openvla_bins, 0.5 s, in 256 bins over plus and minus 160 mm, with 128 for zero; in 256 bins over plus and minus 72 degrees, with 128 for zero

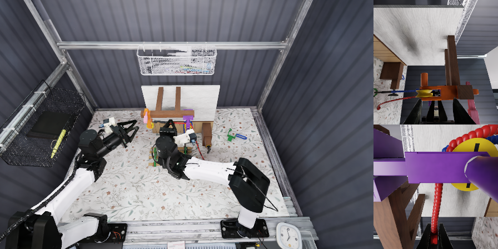R -70 -8 763, 5 -77 64, -1 64 77, 8. L -223 4 754, 67 -57 47, 0 -64 -77, 35. Camera 891, 0 -64 -77

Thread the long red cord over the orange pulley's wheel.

121 127 128 128 128 128 0 128 128 128 128 128 128 100
